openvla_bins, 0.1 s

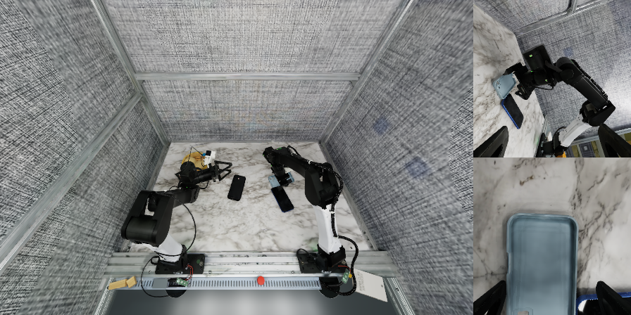R 271 126 889, 39 54 75, 29 70 -66, 93. L -36 52 710, 95 -26 18, 7 -39 -92, 93. Camera 795, 0 -64 -77

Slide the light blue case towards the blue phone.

127 132 121 128 113 110 255 128 128 128 128 129 128 255
